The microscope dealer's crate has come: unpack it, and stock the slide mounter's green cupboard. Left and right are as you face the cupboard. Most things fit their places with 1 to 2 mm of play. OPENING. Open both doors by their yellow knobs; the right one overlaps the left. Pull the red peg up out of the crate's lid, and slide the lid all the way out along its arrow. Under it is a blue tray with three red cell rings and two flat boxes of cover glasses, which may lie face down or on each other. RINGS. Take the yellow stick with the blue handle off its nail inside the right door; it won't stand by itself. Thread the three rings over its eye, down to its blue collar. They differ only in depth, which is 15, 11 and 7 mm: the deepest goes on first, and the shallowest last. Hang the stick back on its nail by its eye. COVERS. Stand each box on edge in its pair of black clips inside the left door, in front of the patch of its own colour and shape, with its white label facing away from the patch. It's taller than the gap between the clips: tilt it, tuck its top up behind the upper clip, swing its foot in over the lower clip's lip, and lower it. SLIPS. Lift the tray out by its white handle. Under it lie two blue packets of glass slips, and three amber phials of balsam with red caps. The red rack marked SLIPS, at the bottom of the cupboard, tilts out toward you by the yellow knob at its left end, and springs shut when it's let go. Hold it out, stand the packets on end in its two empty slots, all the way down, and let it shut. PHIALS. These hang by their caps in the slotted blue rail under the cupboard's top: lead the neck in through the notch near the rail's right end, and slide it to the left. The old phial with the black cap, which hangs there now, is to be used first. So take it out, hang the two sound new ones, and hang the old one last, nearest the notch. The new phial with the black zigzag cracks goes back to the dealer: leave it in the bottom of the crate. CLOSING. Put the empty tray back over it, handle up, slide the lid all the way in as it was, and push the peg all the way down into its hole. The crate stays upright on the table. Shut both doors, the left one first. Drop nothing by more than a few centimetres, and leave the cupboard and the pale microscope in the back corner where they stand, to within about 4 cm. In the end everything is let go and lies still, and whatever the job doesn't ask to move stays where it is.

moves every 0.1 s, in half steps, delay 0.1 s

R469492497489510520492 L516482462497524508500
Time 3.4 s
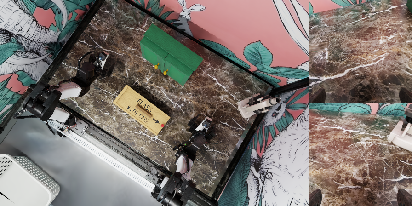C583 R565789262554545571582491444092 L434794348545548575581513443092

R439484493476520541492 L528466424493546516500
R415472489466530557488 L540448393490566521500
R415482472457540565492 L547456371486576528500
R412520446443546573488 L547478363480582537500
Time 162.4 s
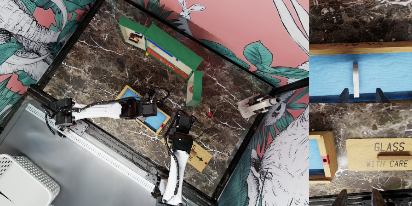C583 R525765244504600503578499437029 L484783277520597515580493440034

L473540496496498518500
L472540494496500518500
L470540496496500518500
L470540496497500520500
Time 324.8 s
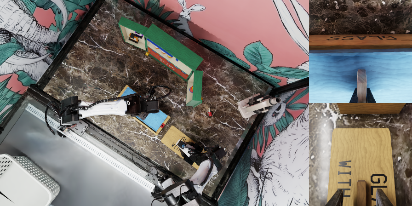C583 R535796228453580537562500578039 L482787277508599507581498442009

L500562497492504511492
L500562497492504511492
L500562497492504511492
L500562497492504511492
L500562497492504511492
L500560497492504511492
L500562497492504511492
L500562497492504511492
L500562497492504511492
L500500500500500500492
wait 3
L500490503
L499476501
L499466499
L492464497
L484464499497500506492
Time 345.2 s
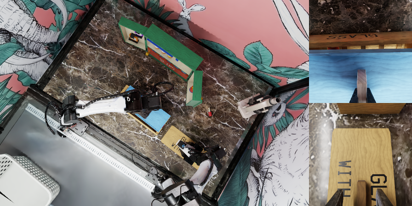C583 R535796228453580537562500578039 L485776276510599501580492440009

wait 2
L496508499
L492512497501500501492
L490514496
L496514496
L499514499
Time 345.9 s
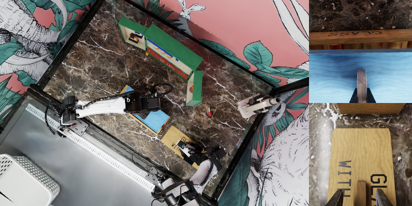C583 R535796228453580537562500578039 L483778275509600501580494440009

L500514500
L500512500
L503506500
L504502501
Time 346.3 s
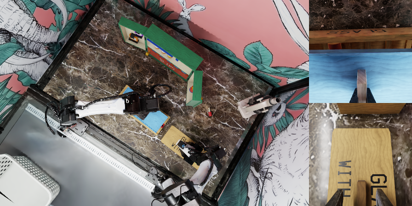C583 R535796228453580537562500578039 L482780275509600502580494440009

L507500501
L504500501
hold
hold
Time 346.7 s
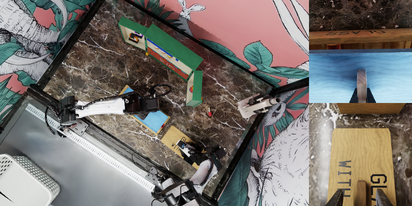C583 R535796228453580537562500578039 L482781275510600502580493440009

L497510503
L493522504
L487524504
L487520504
L489512503
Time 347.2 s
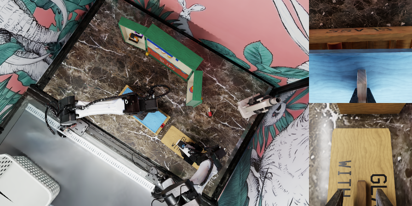C583 R535796228453580537562500578039 L480784275508600501580494440009

L490508504
L492512503501502499492
L494518500501502504492
L496522501501502507492
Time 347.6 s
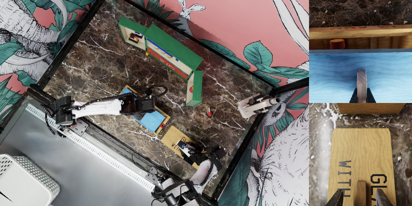C583 R535796228453580537562500578039 L478784275511599502580493440009

L496524501503502508492
L496530504499502513492
L497536506491502517492
L499540504484502521492
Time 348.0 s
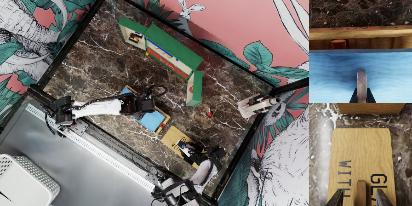C583 R535796228453580537562500578039 L478784275510599503580494440009

L499544501480502523492
L499544501477502523492
L500546500479504521492
L503548494480504517492
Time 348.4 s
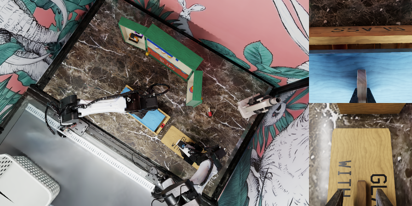C583 R535796228453580537562500578039 L479786277503600499581497441009

L506552492483506514492
L507552490483506511492
L510556490484506510492
L513560490483506508492
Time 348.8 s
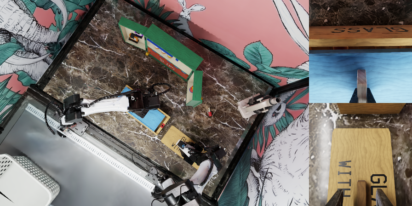C583 R535796228453580537562500578039 L479786277500600498581499441009

L517566489484506507492
L517566489484506507492
L517564489484504507492
L517564489484506507492
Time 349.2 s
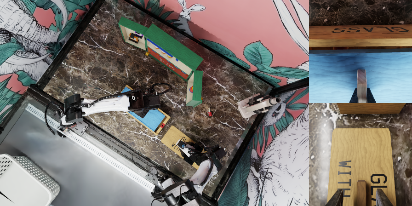C583 R535796228453580537562500578039 L479786277499600498581500441009

L517564489486506506492
L517564489486504506492
L516564490486504506492
L516564490486504506492
L517564489486506506492
L516564490486506506492
L516564490486504506492
L517564489486504506492
L517564489486506506492
L516564490486506506492
L500500500500500500492
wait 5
L501490499
L500476497
L501464499
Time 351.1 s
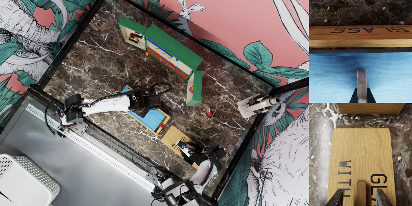C583 R535796228453580537562500578039 L479786277499600498581499441009

L500452497
L494450497
L489452497
L518446493500500497492
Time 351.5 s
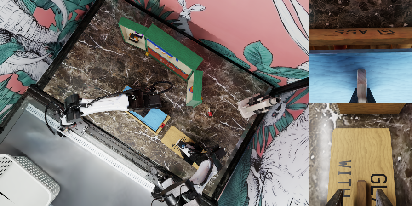C583 R535796228453580537562500578039 L481780277502600498581497441009

L551440489504500487492
L544468490503500489492
L517508489
L490538496500498508492
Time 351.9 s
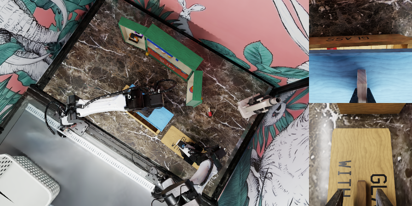C583 R535796228453580537562500578039 L488769277512599499580490441009

L490538499501498507492
L494528500
L497516500
L499508501
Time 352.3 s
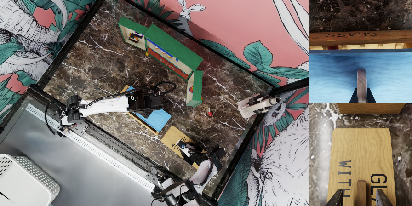C583 R535796228453580537562500578039 L485776276507600499580494441009

hold
L501492501
L501492501
L499492501
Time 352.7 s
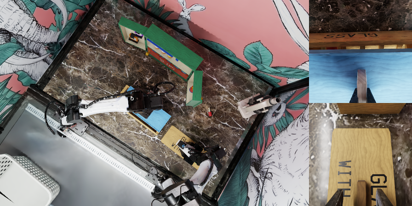C583 R535796228453580537562500578039 L486777276508600499580493441009

L497494500
L497496500
hold
hold
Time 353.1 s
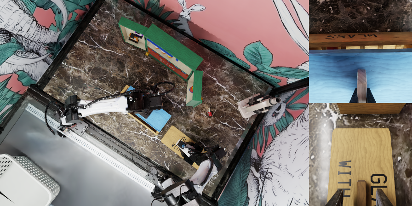C583 R535796228453580537562500578039 L486776276509600500581493441009

hold
L494508497
L490514496
L487516496500502503492
L497510497
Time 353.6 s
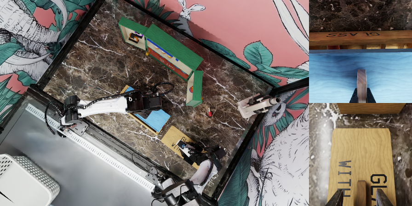C583 R535796228453580537562500578039 L484777276507600500581494441009

L500508500
L499512499
L493516499
L496514499
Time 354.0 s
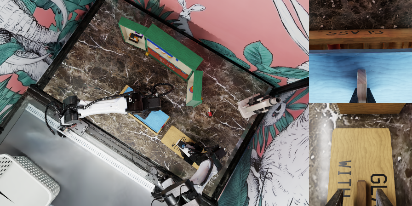C583 R535796228453580537562500578039 L482780275507600500581495441009

L500506500
L506502500
L506500500
hold
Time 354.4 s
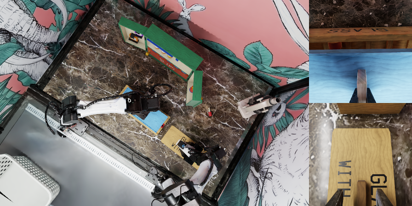C583 R535796228453580537562500578039 L482781275507600500580494441009

hold
hold
hold
L497510500500502497492
L493520501
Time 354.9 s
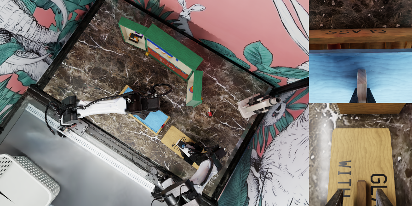C583 R535796228453580537562500578039 L482781275508600500580494441009

L489522503
L492518503
L492514506
L492512506
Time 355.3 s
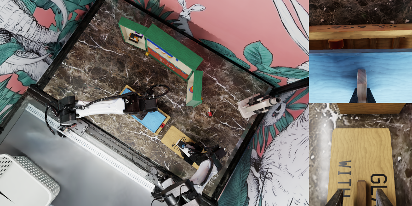C583 R535796228453580537562500578039 L479784275507600500580495441009

L496510504
L499514501503504500492
L499518501
L497522503503504506492
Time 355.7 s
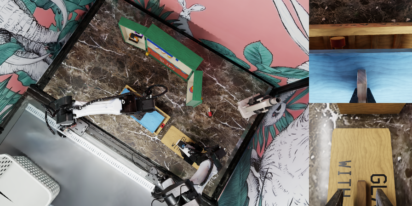C583 R535796228453580537562500578039 L478784275509600501580493441009

L500528506497502511492
L501534507490502516492
L501538507486502520492
L503540506482504521492
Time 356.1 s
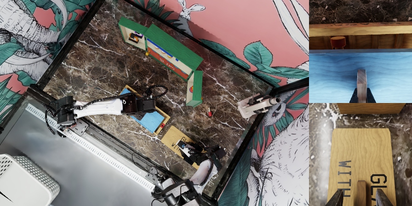C583 R535796228453580537562500578039 L478785275505600500580496440009

L503542506480504520492
L501544501477504520492
L504548496479504516492
L508552492482504513492
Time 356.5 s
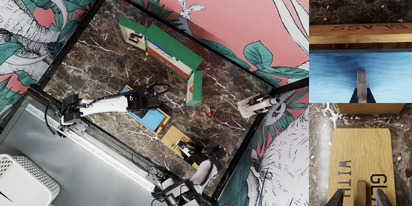C583 R535796228453580537562500578039 L478786276500600497580498440009

L510554493483504511492
L514558492483502508492
L517562492484502507492
L520566492484502507492
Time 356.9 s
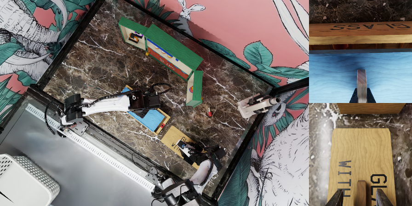C583 R535796228453580537562500578039 L478786276498600496580499440009

L518566490484502507492
L518566490486502506492
L518566490486502506492
L518566490486502506492
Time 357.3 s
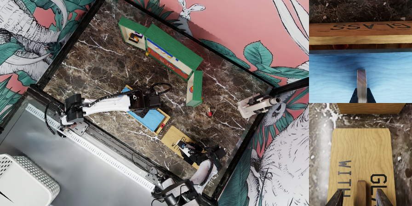C583 R535796228453580537562500578039 L478786276497600496580500440009

L518566490486502506492
L520566492486502506492
L520566492486502506492
L518566490486502506492
L518566490487502504492
L518566490487502504492
L518566490487502504492
L518566490487502504492
L518566490487502504492
L500500500500500500492
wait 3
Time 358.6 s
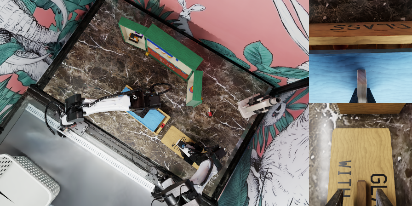C583 R535796228453580537562500578039 L478786276497600496580500440009

L501504501
L503504500
L501490499
L501476499
L501464499
L500452497
L494452497
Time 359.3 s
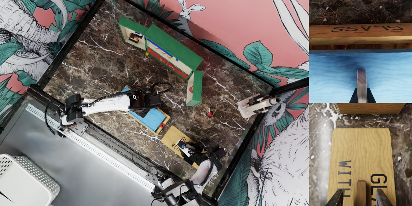C583 R535796228453580537562500578039 L480783277499600496580498440009

L489452497
L521446496501498496492
L554440494504498484492
L547468496506498486492
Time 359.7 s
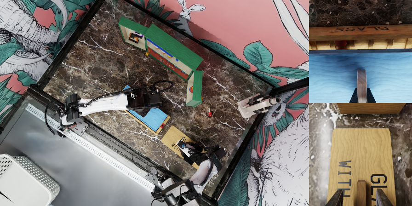C583 R535796228453580537562500578039 L483774277504600497580495440009

L518508493
L493538496501498507492
L493536499503496506492
L497524500
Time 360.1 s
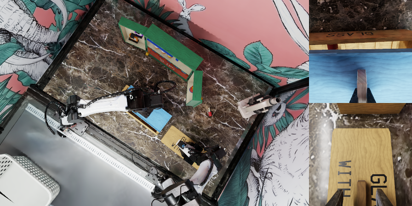C583 R535796228453580537562500578039 L485774276507600497580493440009

L500512503
L499506501
hold
L501494501
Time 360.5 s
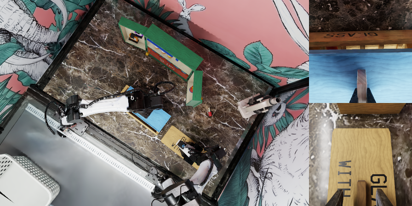C583 R535796228453580537562500578039 L485777276507600498580493441009

L501492501
L501492501
L499494501
L499494501
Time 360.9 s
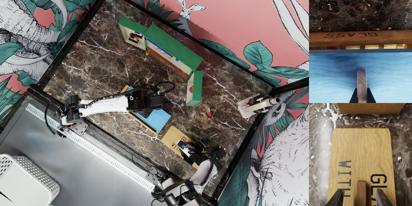C583 R535796228453580537562500578039 L485777276508600498580492441009

L499494501
L500494500
L500496500
hold
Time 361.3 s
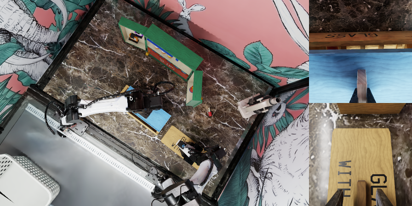C583 R535796228453580537562500578039 L485776276508600499581493441009

hold
hold
hold
hold
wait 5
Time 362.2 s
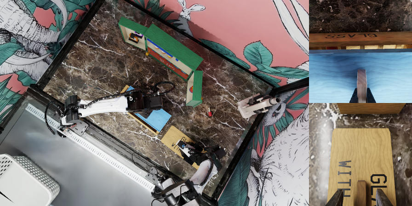C583 R535796228453580537562500578039 L486776276509600499581492441009

hold
L494510500508500494492
L489520500518500487492
L484530499521498487492
L493532501520498486492
L508532508513496487492
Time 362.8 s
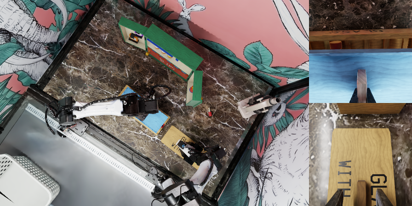C583 R535796228453580537562500578039 L482778274512599506580494440009

L511536511508496492492
L510534510506498494492
L507536507
L503528506
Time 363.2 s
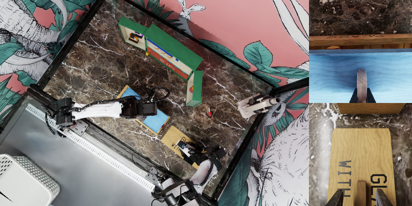C583 R535796228453580537562500578039 L482782275516598510580493440009

L501520504
L494516503
L486516503
L477518503
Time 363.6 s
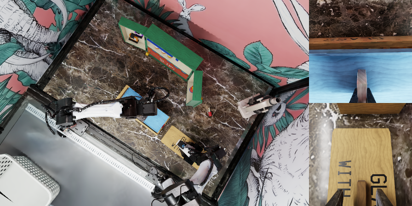C583 R535796228453580537562500578039 L483784275517598510580492441009

L477514503
L479514504
L480514503
L483518503501498504492
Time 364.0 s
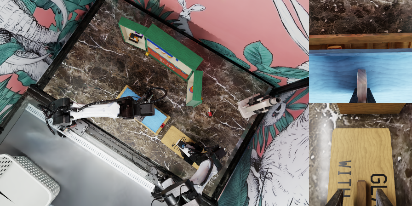C583 R535796228453580537562500578039 L480784275518598511580492440009

L484522501503498508492
L483526500503500511492
L483528500504500513492
L483528500503500511492
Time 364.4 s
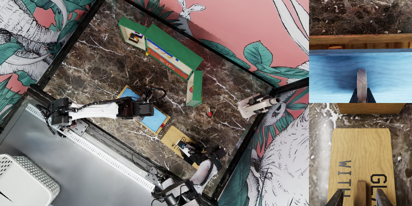C583 R535796228453580537562500578039 L480784275519598512580492440009

L484528501503498511492
L484528501501498510492
L484528501501498510492
L484530501500500511492
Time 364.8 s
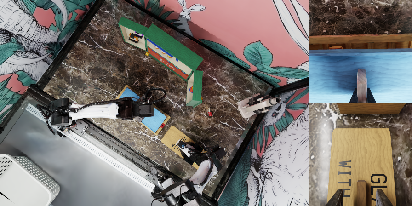C583 R535796228453580537562500578039 L480784275519597512580492440009

L484528501500500511492
L486524500500500511492
L487520499500500508492
L487514499500500508492
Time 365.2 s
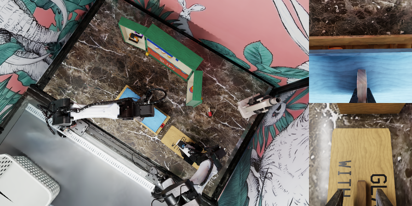C583 R535796228453580537562500578039 L480786275518598513580494441009

L487508499499500507492
L487506499500500506492
L489502497
L490502499
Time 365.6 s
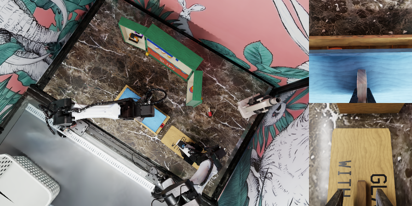C583 R535796228453580537562500578039 L480787275517598514580495441009

L490500499
L493500499
L493500499
L496498499
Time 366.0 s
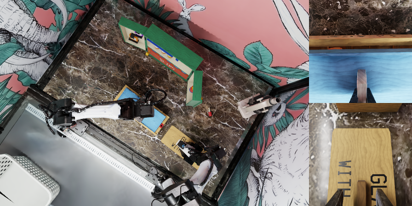C583 R535796228453580537562500578039 L479788275515598514581496441009

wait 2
L503496500
L503496500
L503496500
L503496500
L503496500
L503496500
hold
L503502500494500503492
L501508501490500507492
L503512500484500510492
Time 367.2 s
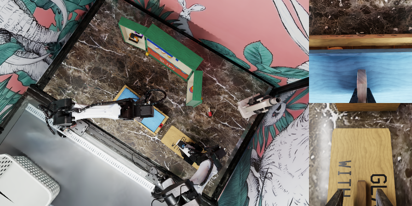C583 R535796228453580537562500578039 L478788275514598513581497441009

L506518500482502513492
L506522500480502514492
L504524499480502514492
L506524497484502510492
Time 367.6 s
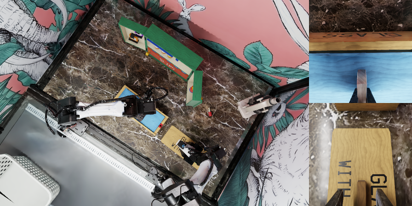C583 R535796228453580537562500578039 L478790275506600505581498441009

L506522497489502506492
L507516499493502501492
L510518499
L510524499
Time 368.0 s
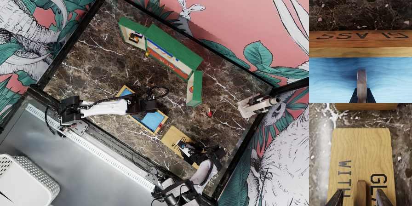C583 R535796228453580537562500578039 L478792275503600502581498441009

L511524500
L511522500
L511518500
L511516500
